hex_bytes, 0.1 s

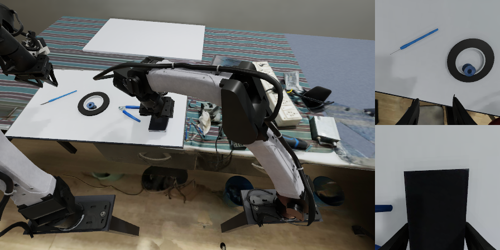R -88 482 406, 9 92 39, 99 -5 -11, 68. L -452 373 432, -3 98 21, 99 0 12, 40. Camera 561, 2 81 59, 100 -3 0

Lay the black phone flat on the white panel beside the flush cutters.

8018047FD800800800B218008008008008008008F8
